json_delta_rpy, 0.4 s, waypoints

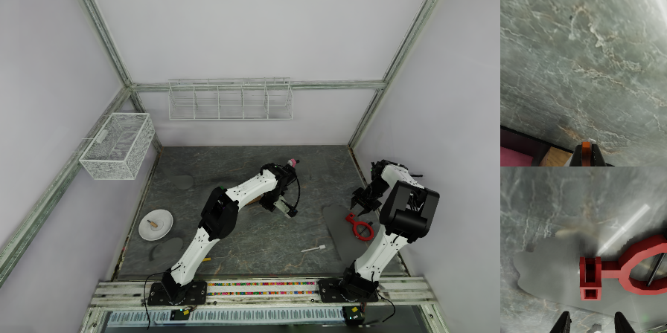R 289 -417 73, -15 21 -97, -81 -58 0, 35. L 316 -44 67, 3 0 -100, -78 62 -2, 8. Camera -114 58 871, 64 -2 -77, -2 -100 1

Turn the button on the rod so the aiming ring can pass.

{"right": {"position": {"x": 0.0, "y": 0.0, "z": -0.1}}, "left": {"position": {"x": -1.4, "y": 2.3, "z": -0.9}, "rotation": {"roll": 0.9, "pitch": 0.1, "yaw": -19.5}, "grip": 0.01}}
